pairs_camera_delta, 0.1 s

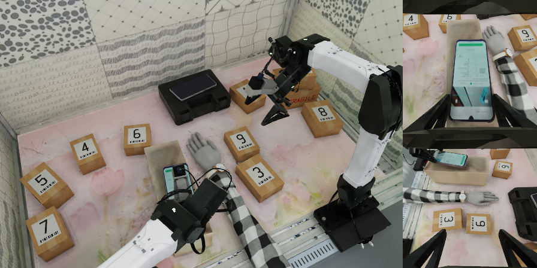R 166 -67 943, -62 68 38, -42 -70 57, 91. L -48 183 827, -15 -4 99, 97 -19 15, 74. Camera 909, 0 -62 -78

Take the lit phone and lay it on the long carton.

R: position x=+0 y=+0 z=+0 grip=+1 | L: position x=-7 y=-7 z=-2 rotation rx=+2.5 ry=-2.5 rz=+0.0 grip=-40
